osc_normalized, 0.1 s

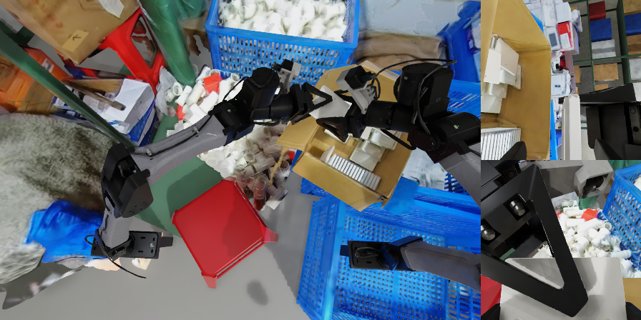R 346 -170 284, 44 72 -54, 85 -52 0, 86. L 360 -149 279, 21 -96 -19, -12 -22 97, 55. Camera 37 25 803, 31 3 -95, 4 -100 -2

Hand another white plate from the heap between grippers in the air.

[0.000, 0.000, 0.000, 0.000, 0.000, 0.000, -0.52, 0.000, 0.000, 0.003, 0.000, 0.000, 0.000, -0.18]
